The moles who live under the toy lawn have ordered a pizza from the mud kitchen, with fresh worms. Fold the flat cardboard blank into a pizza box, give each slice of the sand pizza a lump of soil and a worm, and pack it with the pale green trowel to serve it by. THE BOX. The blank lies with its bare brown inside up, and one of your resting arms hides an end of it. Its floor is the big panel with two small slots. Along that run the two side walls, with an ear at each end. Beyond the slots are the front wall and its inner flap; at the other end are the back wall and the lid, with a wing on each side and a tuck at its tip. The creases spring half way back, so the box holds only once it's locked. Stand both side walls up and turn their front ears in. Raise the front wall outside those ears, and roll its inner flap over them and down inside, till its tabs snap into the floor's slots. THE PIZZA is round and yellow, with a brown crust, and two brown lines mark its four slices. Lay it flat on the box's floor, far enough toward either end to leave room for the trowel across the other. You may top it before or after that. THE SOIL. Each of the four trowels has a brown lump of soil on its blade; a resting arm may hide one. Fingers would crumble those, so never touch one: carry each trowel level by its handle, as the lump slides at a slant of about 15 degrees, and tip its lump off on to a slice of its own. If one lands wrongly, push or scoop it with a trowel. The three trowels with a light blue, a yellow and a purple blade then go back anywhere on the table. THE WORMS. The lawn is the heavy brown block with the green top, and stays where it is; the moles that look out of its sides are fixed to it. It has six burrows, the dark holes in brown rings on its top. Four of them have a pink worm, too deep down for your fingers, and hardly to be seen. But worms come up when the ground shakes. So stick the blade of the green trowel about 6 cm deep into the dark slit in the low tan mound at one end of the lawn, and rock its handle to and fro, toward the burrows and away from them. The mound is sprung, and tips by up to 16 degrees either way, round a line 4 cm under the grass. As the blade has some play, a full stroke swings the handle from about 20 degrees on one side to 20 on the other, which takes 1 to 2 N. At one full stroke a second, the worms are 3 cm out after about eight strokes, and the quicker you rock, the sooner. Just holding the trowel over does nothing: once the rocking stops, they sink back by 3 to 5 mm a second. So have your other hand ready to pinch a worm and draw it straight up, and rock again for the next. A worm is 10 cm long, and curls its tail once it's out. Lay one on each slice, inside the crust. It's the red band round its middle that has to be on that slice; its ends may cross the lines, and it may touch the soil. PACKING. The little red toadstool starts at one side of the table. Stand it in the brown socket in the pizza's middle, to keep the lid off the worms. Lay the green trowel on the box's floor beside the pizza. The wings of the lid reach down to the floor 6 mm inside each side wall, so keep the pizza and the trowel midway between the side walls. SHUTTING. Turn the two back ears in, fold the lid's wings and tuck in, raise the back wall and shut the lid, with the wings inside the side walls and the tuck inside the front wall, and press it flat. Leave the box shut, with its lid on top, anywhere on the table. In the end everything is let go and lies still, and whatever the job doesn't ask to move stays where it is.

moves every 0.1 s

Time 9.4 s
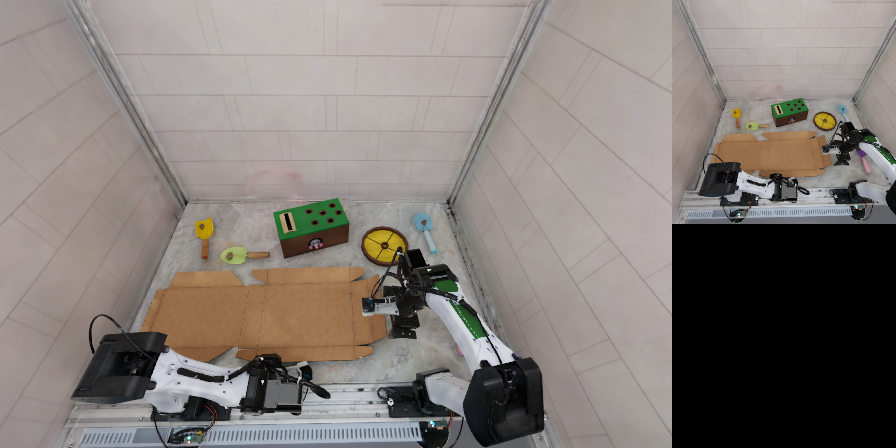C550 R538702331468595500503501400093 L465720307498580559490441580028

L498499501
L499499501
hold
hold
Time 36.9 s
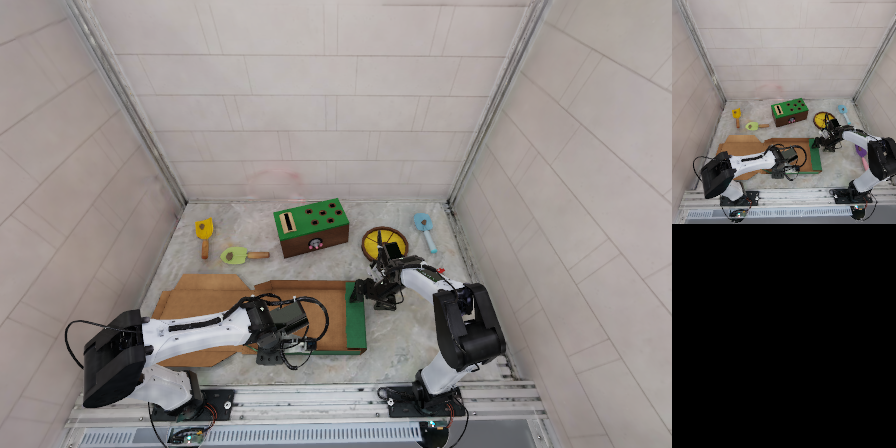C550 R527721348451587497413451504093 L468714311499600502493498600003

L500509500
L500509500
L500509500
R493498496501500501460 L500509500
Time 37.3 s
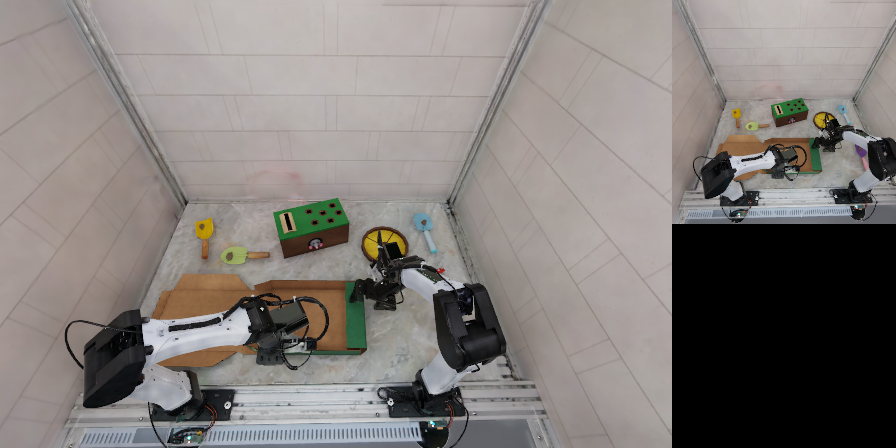C550 R527721349450587498413450504084 L468714311499600502493498600003

R486496493500500503460 L500509500
R481496489499500503462 L500509500
R480499486498500502482 L500509500
R484501487497499501490 L500509500
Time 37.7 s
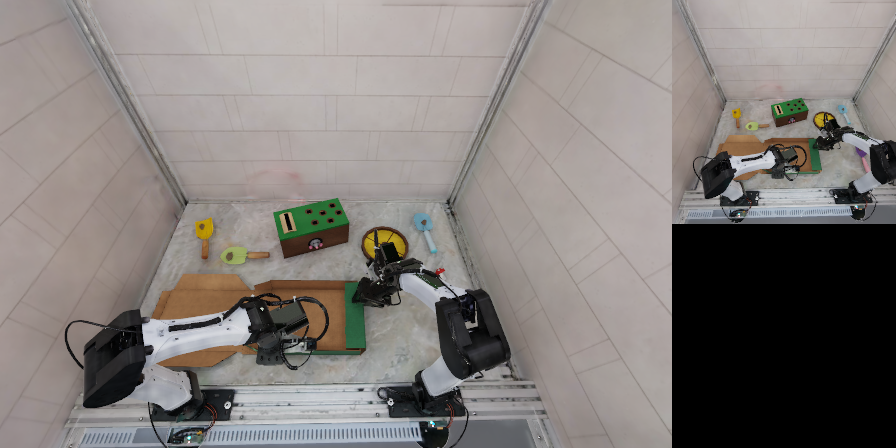C550 R523718349448585502415448502037 L468714311499600502493498600003

R489503488496499501500 L500509500
R492502490495499502500 L500509500
R492502489495498502500 L500509500
R492506486495498496500 L500509500
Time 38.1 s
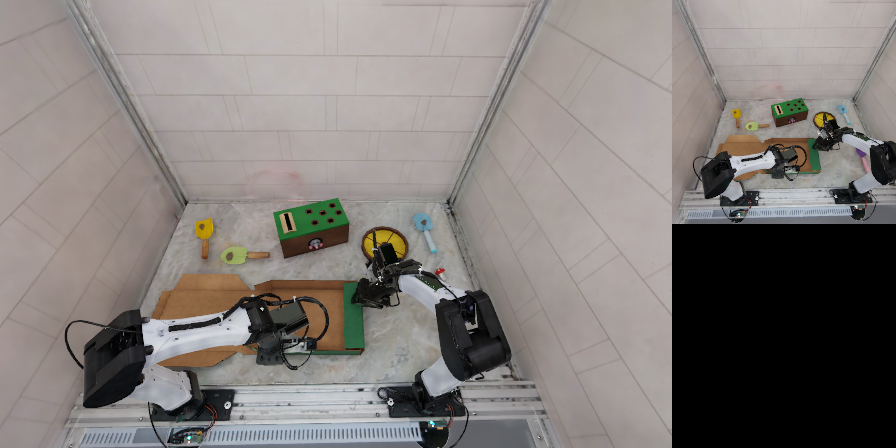C550 R522719349449586502414449503037 L468714311499600502493498600003

R492510483495498491500 L500509500
R492514481495498486500 L500509500
R494515482495499484500 L500509500
R496516484495499482500 L500509500
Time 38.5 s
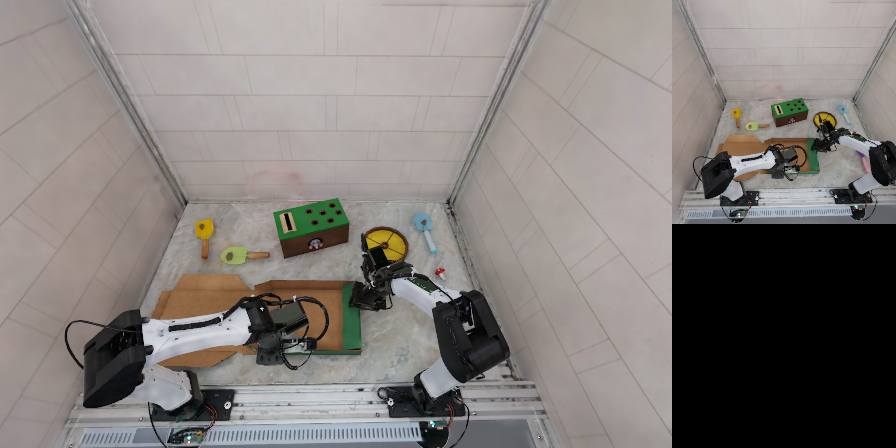C550 R521721347460592504408460502037 L468714311499600501493498600003

R498516485494500481500 L500509500
R499515485493500486500 L500509500
R499517485492500486500 L500509500
R499518485492500485500 L500509500
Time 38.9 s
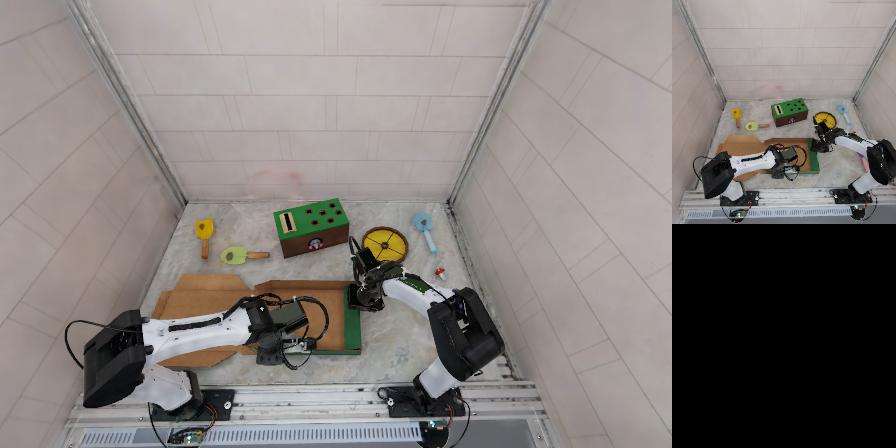C550 R522722346473596505404473503037 L468714311499600501493499600003

R499517485492499486500 L500509500
R500517485493499485500 L500509500
R500516485493499485500 L500509500
R500515486493499486500 L500509500
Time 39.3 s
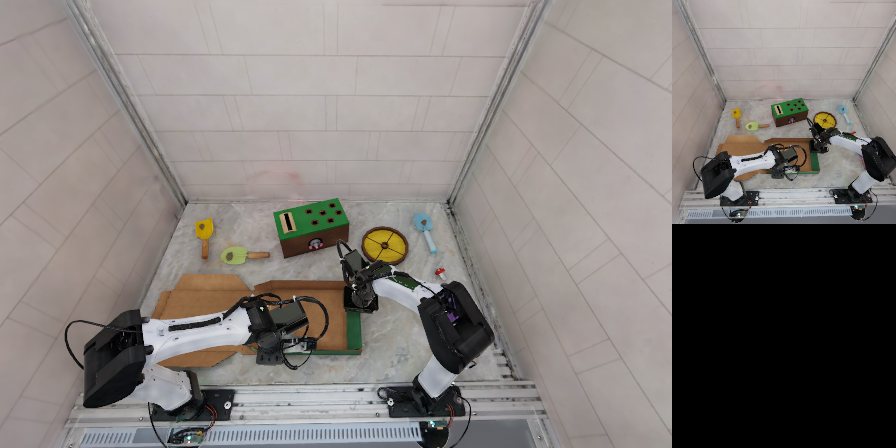C550 R522724346486599505401486503037 L468714311499600501493499600003

R500513486493499490500 L500509500
R500512487493500494500 L500509499
R500511487493499496500 L500509499
R500511487493499496500 L501509499
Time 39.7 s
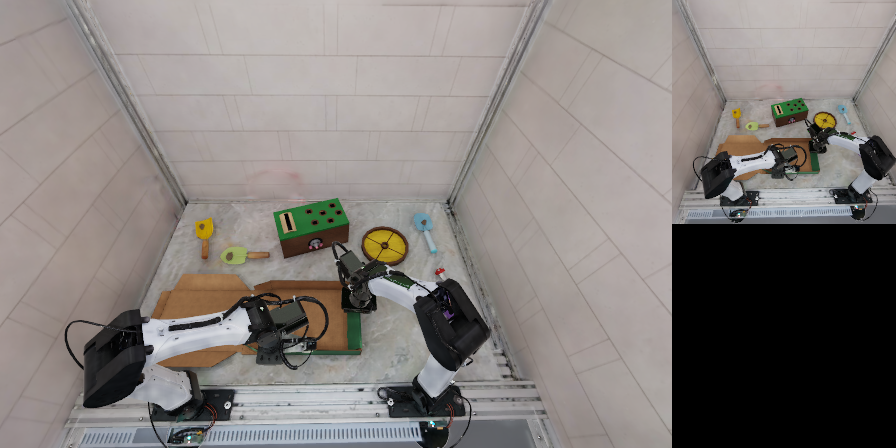C550 R523724346490599505401489503037 L468714311499600501493499600003

R500511487493499496500 L500509499
R500511487493499496500 L500509499
R500510487493498496500 L501509499
R500510487493498497500 L501509499
R500510487493498497500 L501509499
R500510487493498497500 L500509499
R500510487493499497500 L500509499
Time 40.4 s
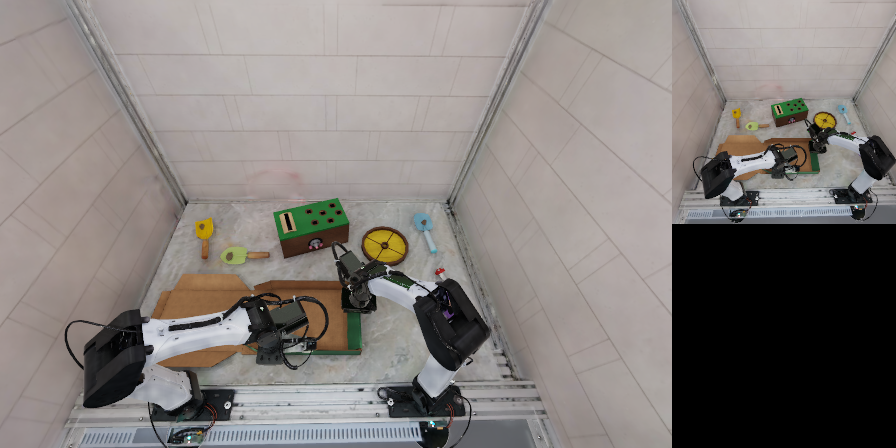C550 R523725346490599505401490504037 L468714311499600501493499600003

R500510487493499497500 L501509499
R500509488493499497500 L501509499
R500506489494499498500 L501509499
R500504490495499498500 L500509499
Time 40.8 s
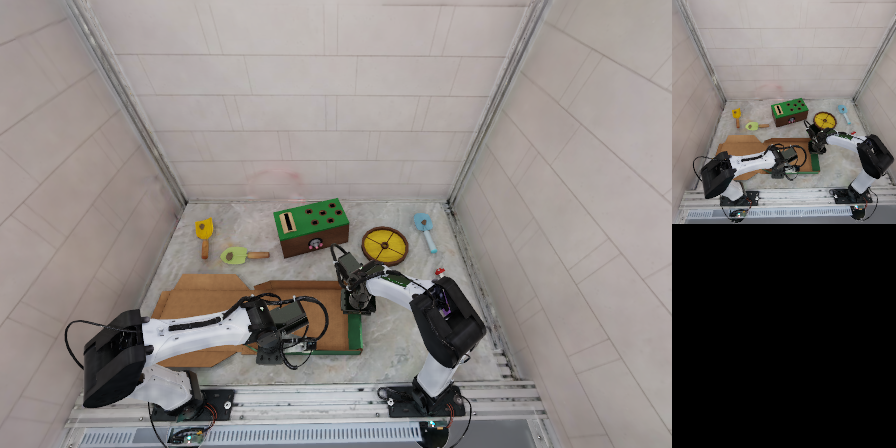C550 R523726345491600502400491504037 L468714311499600501493499600003

R500504491495499498500 L501509499
R500504491495499498500 L501509499
R500504491495499498500 L501509499
R500503491495499498500 L501509499
R500503491496499498500 L500509499
R500502491496499499500 L501509499
R500502492496499499500 L501509499
R500502492496499499500 L501509499
R500502492496499499500 L501509499
R500502492496499499500 L501509499
R500502492496499499500 L501509499
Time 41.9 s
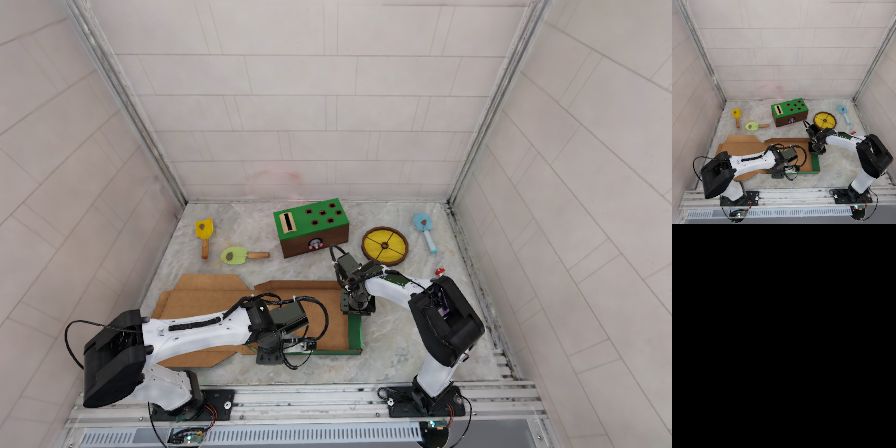C550 R523727344492600501400492504037 L468714311499600501493499600003

R500501492496499499500 L500509499
R500501493497499499500 L501509499
R501500494 L501509499
R501500494 L501509499
R501500494 L501509499
R501500494 L501509499
R501500494 L501509499
R500500494 L501509499
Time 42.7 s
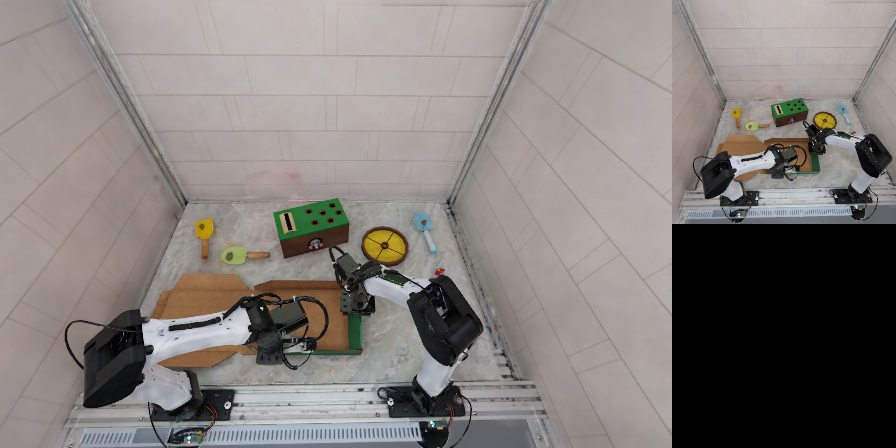C550 R523727344493600500400493503037 L468714311499600501493499600003

R500500495 L501509499
R500500495 L501509499
R500500497 L501509499
R500500497 L501509499
R500500497 L501510499
R500500498 L501509499
R503500498499500499495 L501509500
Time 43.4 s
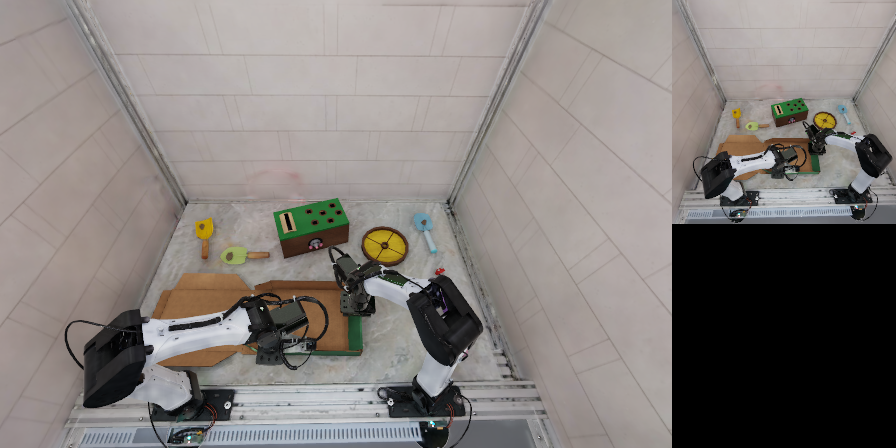C550 R523727343494600499400494503036 L468714311499600501494499600003

R506500498499500497495 L501509500
R509500499499500495495 L501509500
R511500499499500494505 L501509500
R512500499499500494500 L501509499
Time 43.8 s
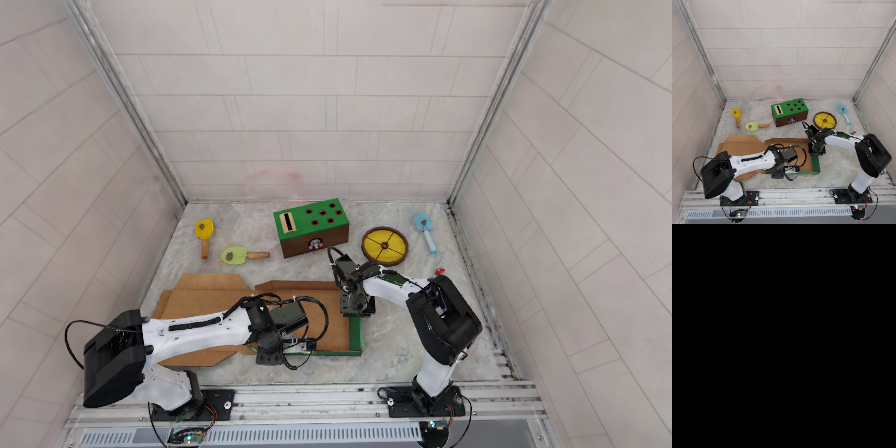C550 R524727342496600499400496503034 L468714311499600501494499600003

R512500499499500494500 L501509499
R513500499499500494505 L501509500
R512500499499500494500 L501509500
R512500499499500494500 L501509499
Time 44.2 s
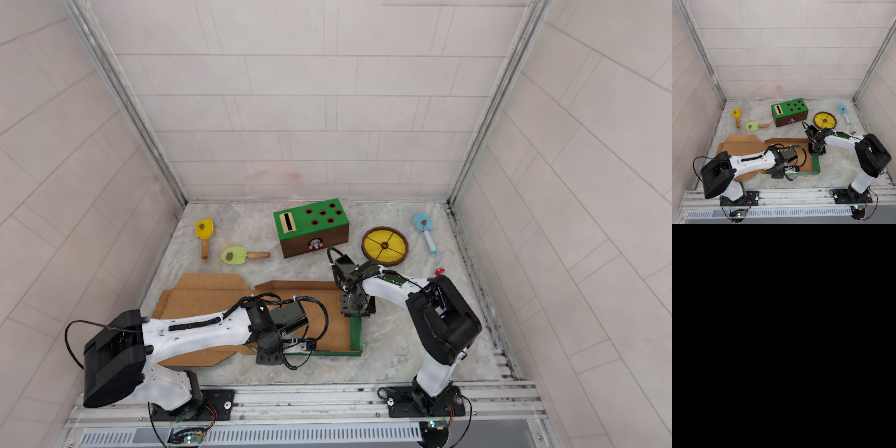C550 R524727342497600499400497502031 L468714311499600501494499600003

R511500499499501495505 L501509500
R511500499499501495500 L501509500
R510500499499501496500 L501509500
R510500500499501496505 L501509500
